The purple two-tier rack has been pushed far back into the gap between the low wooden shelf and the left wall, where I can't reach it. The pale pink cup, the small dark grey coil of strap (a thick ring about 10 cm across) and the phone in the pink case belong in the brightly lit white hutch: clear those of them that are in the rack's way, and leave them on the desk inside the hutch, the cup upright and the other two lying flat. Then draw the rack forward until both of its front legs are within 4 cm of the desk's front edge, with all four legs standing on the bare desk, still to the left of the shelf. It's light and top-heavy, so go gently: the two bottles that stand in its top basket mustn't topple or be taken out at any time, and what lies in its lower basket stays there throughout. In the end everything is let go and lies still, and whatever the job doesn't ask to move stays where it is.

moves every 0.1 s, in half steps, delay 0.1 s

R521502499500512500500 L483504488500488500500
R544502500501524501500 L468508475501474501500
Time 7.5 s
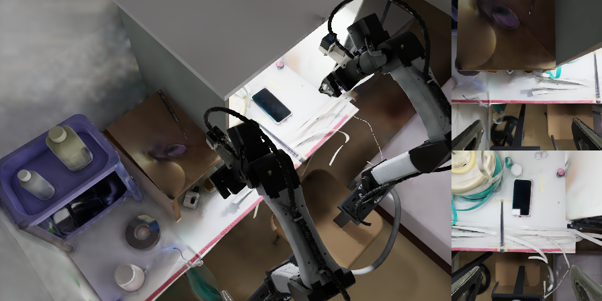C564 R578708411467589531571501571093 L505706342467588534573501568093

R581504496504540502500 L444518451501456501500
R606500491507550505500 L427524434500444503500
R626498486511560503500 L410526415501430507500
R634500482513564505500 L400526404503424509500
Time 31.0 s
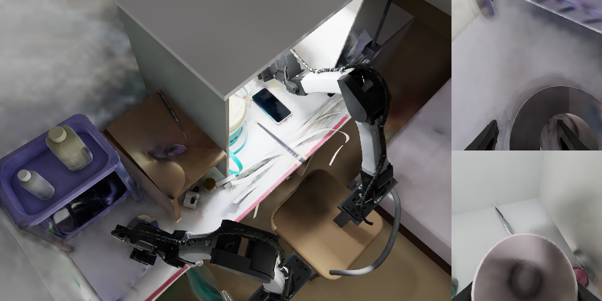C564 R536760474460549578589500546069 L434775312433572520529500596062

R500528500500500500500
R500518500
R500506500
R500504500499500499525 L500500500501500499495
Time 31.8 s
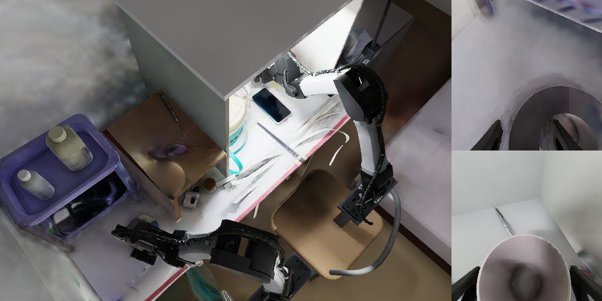C564 R536762474459546579589500546093 L434776312433572520529500596051

R503516494493500495500 L500500500501500499490
R504514496493500495500 L500500500501500499490
R504512496 L501500499500500500490
R501506499 L501500499500500500490
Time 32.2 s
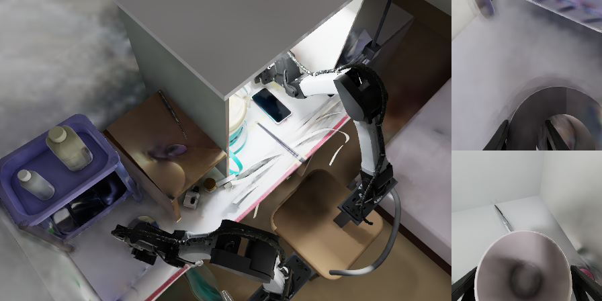C564 R536763474460548578589500546093 L434776312433572520529500596036

L501500499500500500490
L501500499500500500490
R500496503 L500500500500500500490
R498496504 L500500500500500500495
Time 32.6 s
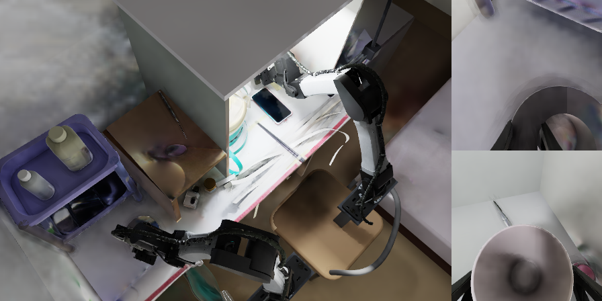C564 R536765473460550577589500546093 L434776312433572520529500596028

R500496503 L500500500500500500495
R500496503 L509492497499500496495
L517486495497500491505
L513464496499500493500
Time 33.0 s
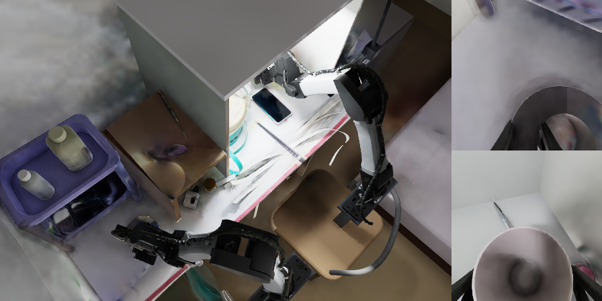C564 R536764474460550577589500546093 L434776312434572520529500596028

L506442497
L494426503501500504500
L481414506504500513505
L480426508505500514500
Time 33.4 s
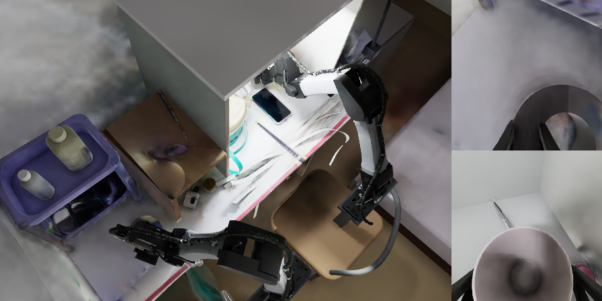C564 R536764474460550577589500546093 L437772311438576519529500596025

L480442505504500513500
L481454506502500511500
L483456505502500511500
L480454505504500513500
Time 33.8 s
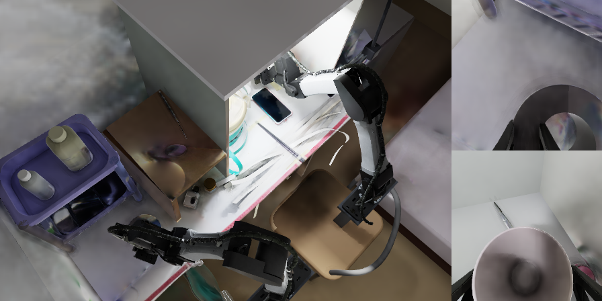C564 R536764474460550577589500546093 L437770311437576519529500596025

L479452503504500513500
L480456505504500513500
L486468505504500510500
L494486503
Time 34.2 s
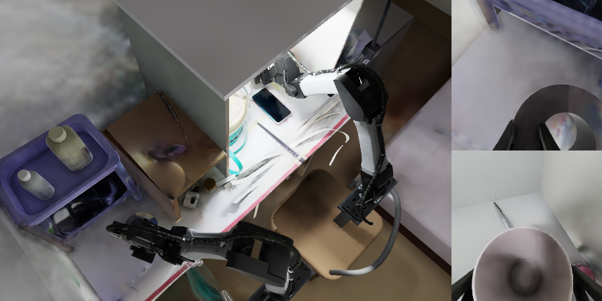C564 R536764474460550577589500546093 L435765312434573520529500596025

hold
hold
hold
R506492489499502499500 L509492489494504500500
R514484476496502496500 L522486477489508497500
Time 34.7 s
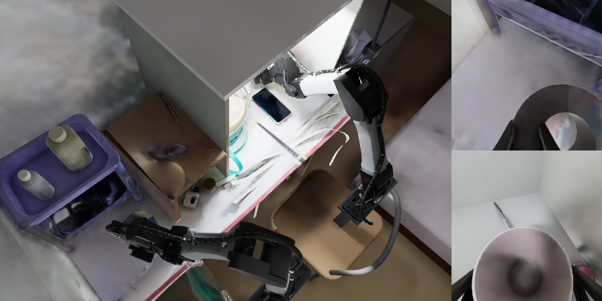C564 R536764474460550577589500546093 L435764312433572520529500596025

R520462460494500497500 L550478459485512495500
R525442444492496497500 L571480445483514491500
R532414432492494500500 L604496430485512484500
R537404425491492503500 L629514427488510478500
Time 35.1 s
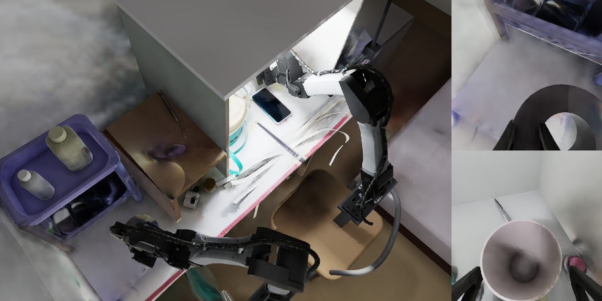C564 R539760470461552576589499546093 L439756306431570519532506595025

R564416413486494499500 L642526436490502477500
R587432406477496496500 L646526452492496477500
R611452397471500492500 L628524485498490483500
R628462394467506487500 L610524507499486487500
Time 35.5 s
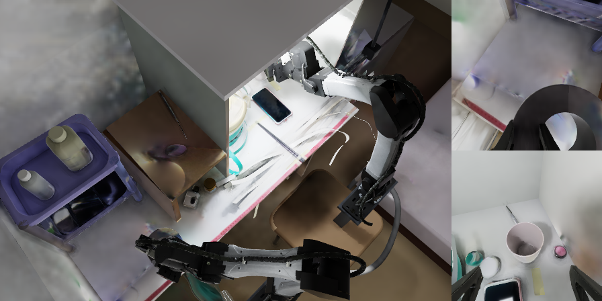C564 R546742459457552574587503549093 L457753297433572517532508595025

R639478385464508484500 L589534546506486489500
R639488376460508483500 L574540568512488492500
R639498371455510481500 L551550573513488493500
R639500368454510480500 L531552569516486496500
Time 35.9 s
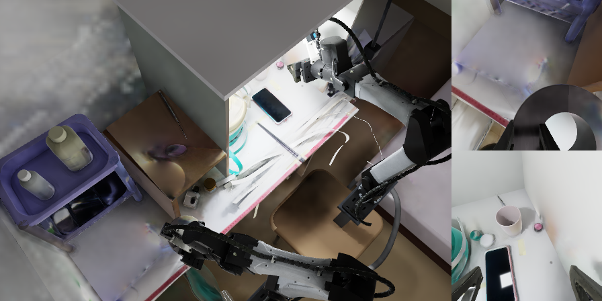C564 R567730446462560571590505544093 L471753308433571521533503594025

R637500365454510480500 L512564549512484495500
R634492362456510479500 L502578531506484492500
R627476366461512482500 L506586503498484489500
R622468367462512483500 L513584488493488487500
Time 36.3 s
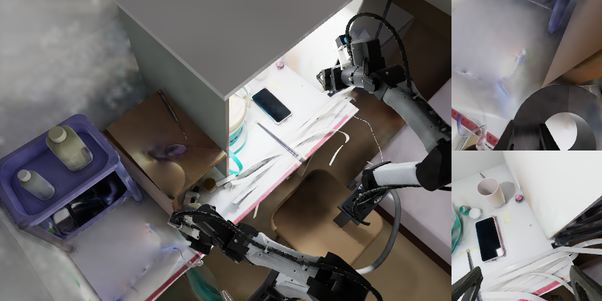C564 R588724431473573563594505534093 L474762318436573524532497595025

R614468375465514483500 L510556485493490493500
R605468384467516485500 L506536486496492496500
R586476396472514488500 L503522489496494498500
R573480408476514489500 L506520489494496497500
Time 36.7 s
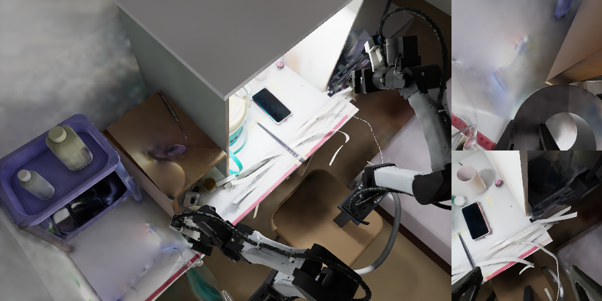C564 R606714418485579559597502522093 L475768317437575522529497596025

R552488427482510492500 L509524486493496495500
R537488443486508494500 L510526485493496495500
R519498458489502497500 L510524488495496494500
R507506466490500498500 L506516492496498496500
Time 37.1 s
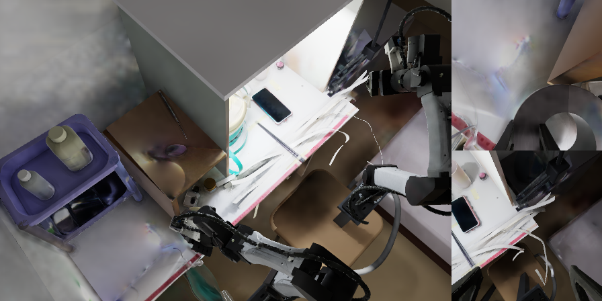C564 R616709411493582557599499514093 L475770316437575520528498596025

R501510472492498500500 L497512500500498500500
R499510476492498500500 L493514504501500504500
R501508477493498501500 L497522503501500501500
R499508479493498501500 L504526499500500500500
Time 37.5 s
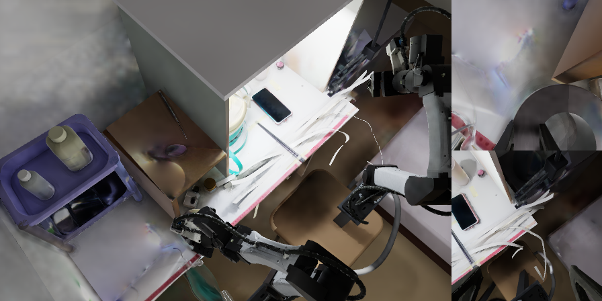C564 R616709410493583555599499514093 L475773316438576519527499596025

R499506482 L501514501
R499504487 L499504501
R499502493 L500504500500500500525
L501504499499500499525
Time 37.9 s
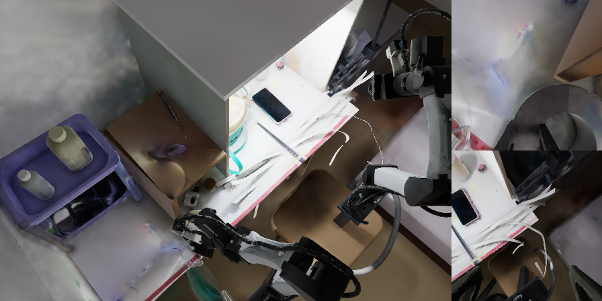C564 R616710408492584553599500515093 L475775316437575519527499596030

L501504499499500499514
L506506497
L506506497
L504506499
L504506499
L504504499
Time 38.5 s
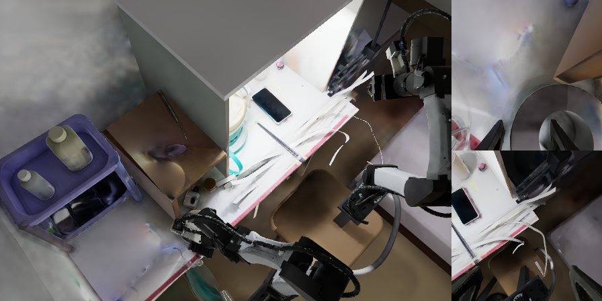C564 R616710407492585553599500515093 L475775316437575519527498596049

L503504497
L503502497
L503502497
L503502497
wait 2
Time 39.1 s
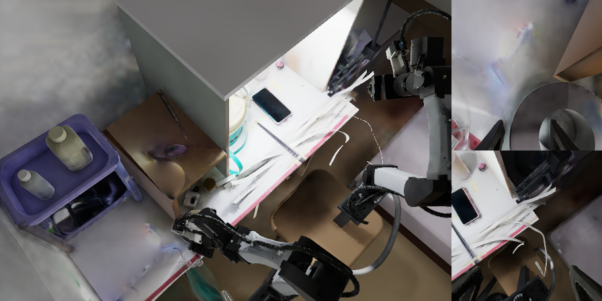C564 R616710407492585553599500515093 L476775316437576518527499596049

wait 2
R483506491497494500500 L509492495496502493500
R468512480494486500500 L517486489491502484500
R436520466492470500500 L508452509500506489500
R415524453492460500500 L495420530512510495500
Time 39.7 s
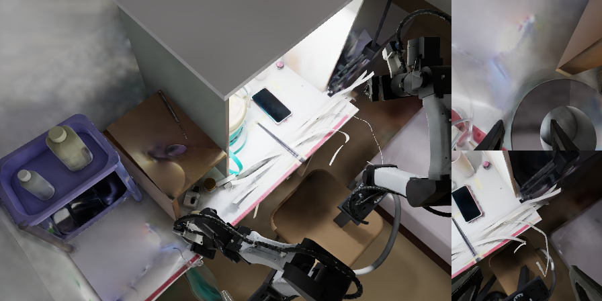C564 R612710407489585551598500521093 L477775315440579517527500596049

R391528438490446501500 L489404532533508500500
R381530430490440501500 L489404524548504502500
R373534424489434500495 L480420499562490499500
R371536423489434500495 L468430486571482497500
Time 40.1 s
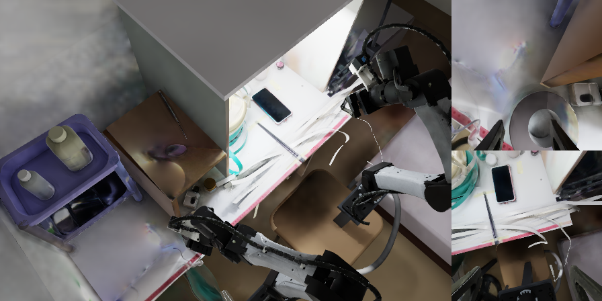C564 R592714397471587540584503554092 L475761316439574527527487595049

R370534424490436498491 L448440480579474494511
R368534426493436498494 L433444483585472495511
R367532424496440498491 L417444490589472493515
R367534421496440498494 L405444495594474492510
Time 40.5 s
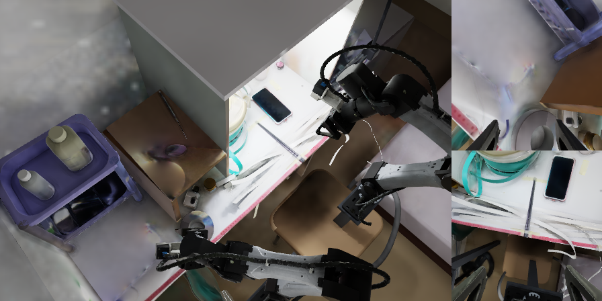C564 R570720383460590520554506584082 L467756308434565538505454589062

R370532416500444500492 L394436495594476495513
R372530412501444501494 L384422490593476501508
R372528406503444503492 L384422487586478502500
R369524406503444506494 L390430482581482502500
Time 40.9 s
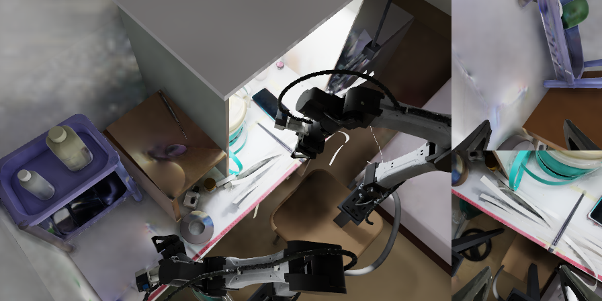C564 R550728368461592504523506597071 L453755303432555549481423561076

R368520402503444509493 L404440482568488503500
R368520399502444511495 L419448483558490504500
R371524399502444511500 L437454488542496507500
R375526401501444513500 L449460490531498507500
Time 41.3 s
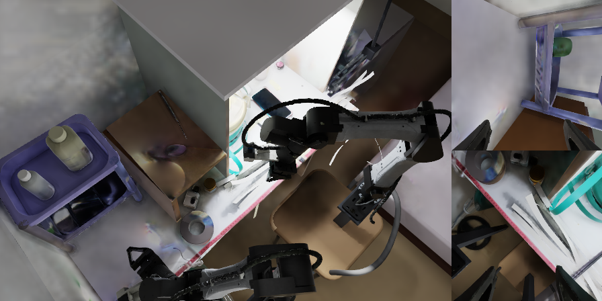C564 R530735352462592492494506600063 L440753298428543555470410531076

R376530402502446511500 L465462494519502509500
R379532402502448511500 L476466501511504512500
R382536397504450513500 L483468502507506513500
R388540394504452513500 L486472502505506512500
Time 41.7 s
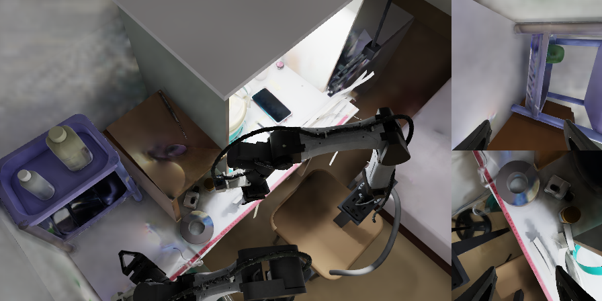C564 R511743337463592484468504595063 L437752297427539556468408522076

R392544404504458513500 L486474502504506510500
R393546414502464514500 L487476501504506510500
R413550436502474511500 L487478501501504510500
R432552451501482507500 L493486501501502507500
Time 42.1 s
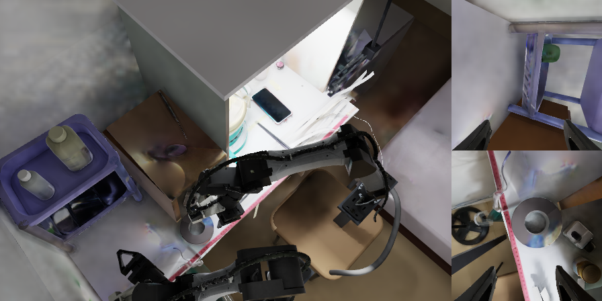C564 R493752324462590478450500586063 L436750297427536558471407521076

R463548463500488503500 L496492501
R480542470500492500500
R491524476500494500500
R497512479
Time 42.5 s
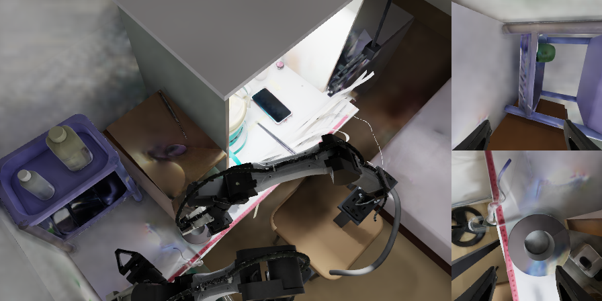C564 R487760320463590477446499584063 L435748298427534559474406521076

R498508483
R498506486
R499508487
R501508486
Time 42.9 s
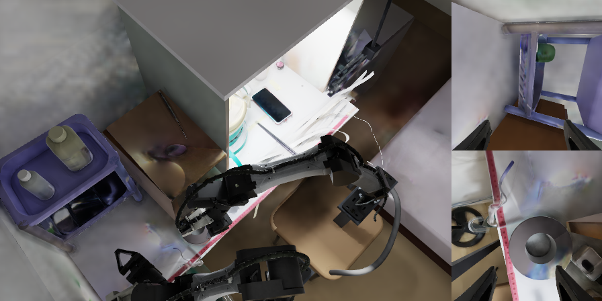C564 R487760319462590477445499584063 L435748298427534559474406521076

R499506487
R499504490
R499500496
hold
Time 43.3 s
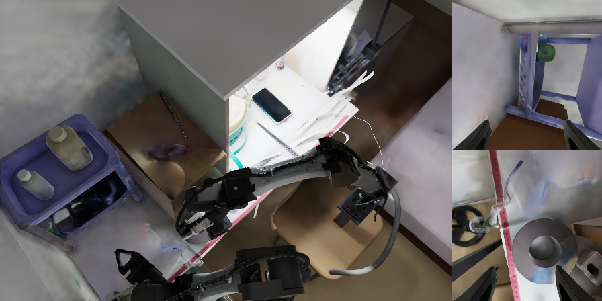C564 R487761318463590476444499583063 L435748298427534559474406521076

hold
R488508492498502504500
R474518483497504508500
R471538478495504507500
R478558477
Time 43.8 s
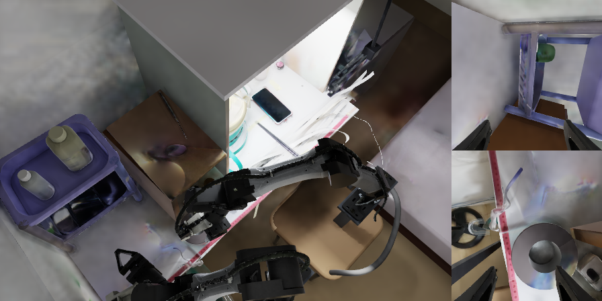C564 R485762316461589476444498583063 L435748298427534559474406521076

R489562485499504499500
R500562494
R507558502500506494500
R513554505502506493500
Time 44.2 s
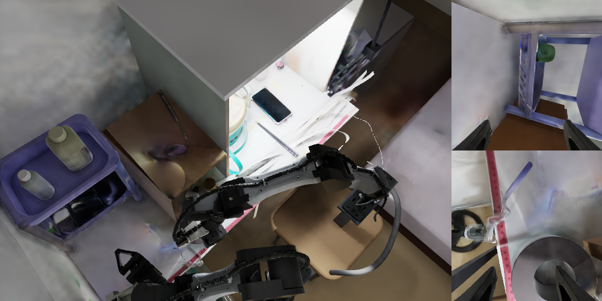C564 R483770314460588475443498582063 L435748297427534559474406521076

R510540505502504493500
R510528505502504496500
R510520505502504496500
R510518505
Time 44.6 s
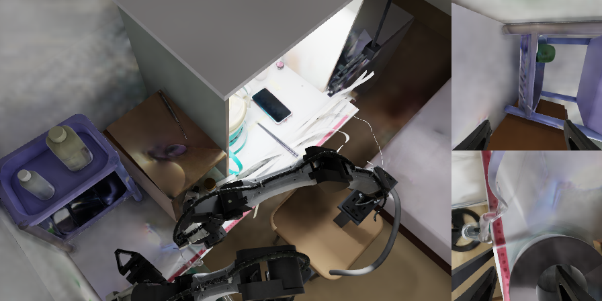C564 R483774314461589475444499583063 L435748297426534559474406521076

R510514505502504496495
R510516505502504496495
R510512505502504496490
R506508503501504499490
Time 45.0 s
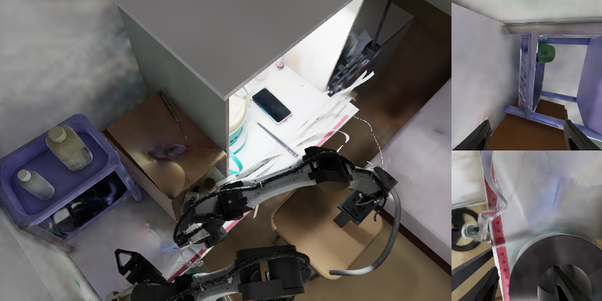C564 R484775314462589475444499583057 L435748297426534559474406521076

R501502501501502499490
R499498501500502500490
R499496501500500500490
R499496501500500500490
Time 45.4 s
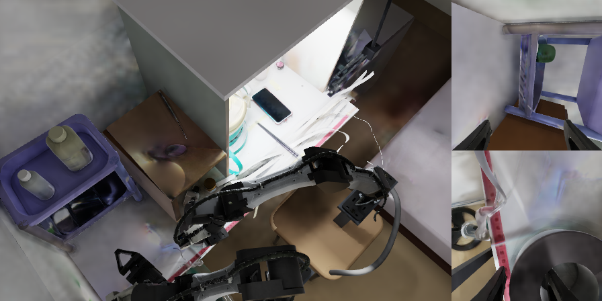C564 R484777314463590476445500584042 L435749297426534559474406521076

R499496501501500501490
R499496501500500500490
R500496500500500500490
R500496500500500500490
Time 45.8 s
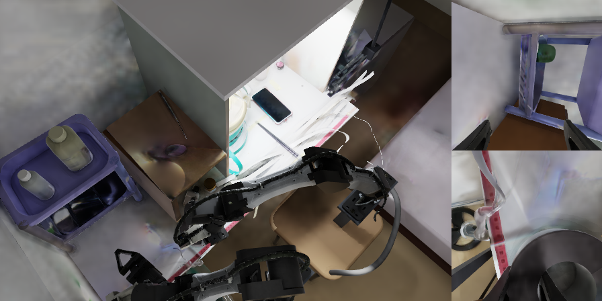C564 R484777314463590476445499584028 L435749297426534559473406521076

R500496500500500500490
R499496499500500500490
R499496499499500501490
R500498500499500501505
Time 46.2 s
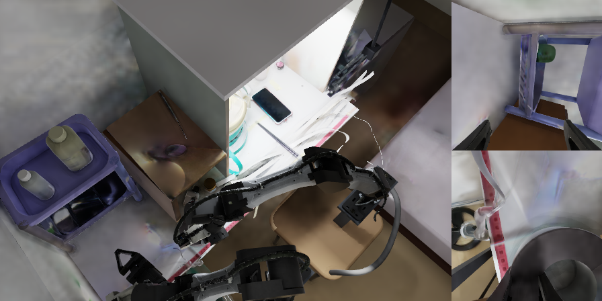C564 R484776314463590477445499584025 L435749297426534559473406521076

hold
R507488502500500497500
R515476502502500493500
R513456502
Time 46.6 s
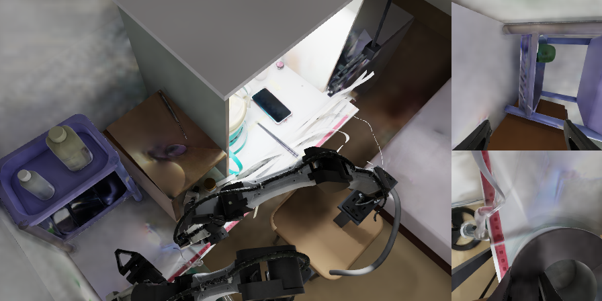C564 R485776314463590477445500584025 L435749297426534559473406521076

R504436502500500500500
R493428498498500507500
R489428497497500508500
R492436497497500508500
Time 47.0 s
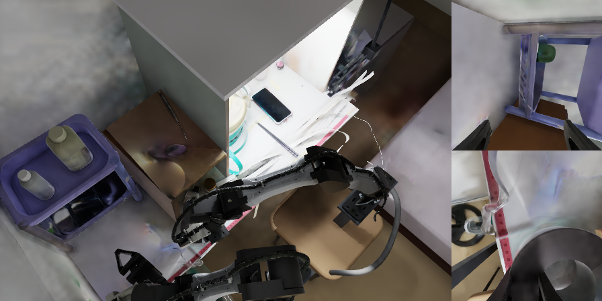C564 R486772315467592478446501584025 L435749297426534559473406521076

R489442497497500511500
R494456497497500508500
R496458498498500507500
R496458498498500507500
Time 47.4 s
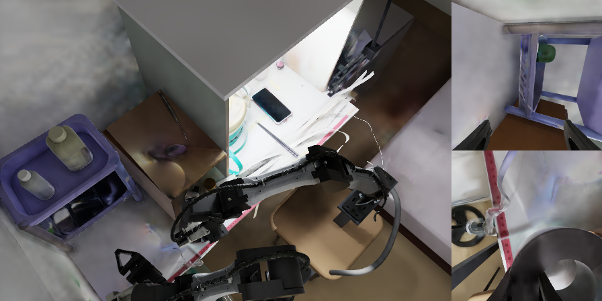C564 R485770314466591477446500584025 L435749297426534559473406521076

R494458497497498508500
R492458497498498510500
R492462497497500508500
R493476498498498507500
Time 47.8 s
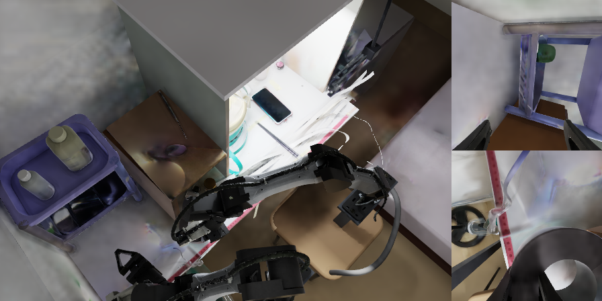C564 R485767314464590477446500584025 L435749297426534559473406521076

R497494500
R500508500
R501512499
R500512500
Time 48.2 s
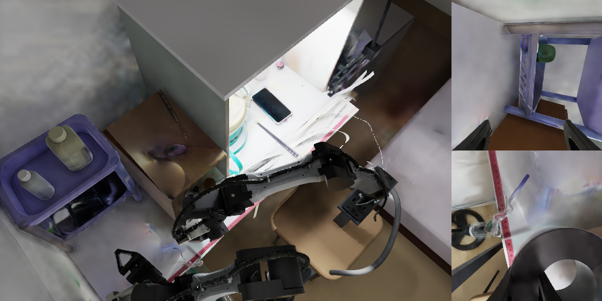C564 R484764314462589476446499584025 L435749297426534559473406521076

R500510500
R501510501
R501512501
R501512501
R503510500
R501508501
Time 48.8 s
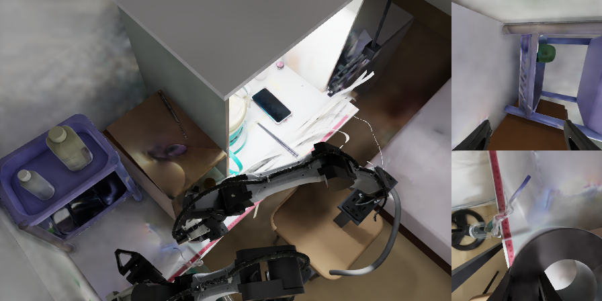C564 R484764314462589476445499584025 L435749297426534559473406521076

R501508501
R515494510497502497500
R526482519494504497500
R550454539492508497500 L492494512500496506500
R556416557491514503500 L485488525500492511500
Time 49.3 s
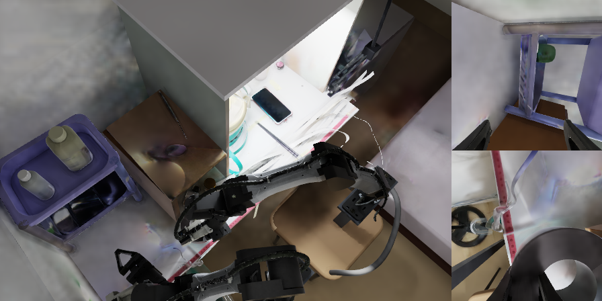C564 R489767315467591475445502584025 L435749297426534558473406521076

R568384576490520510500 L478494556502496514506
R582376585491524511500 L477506584504500513506
R599392589493526510500 L476528601507506507513
R607410589495530507500 L472534608508508506510
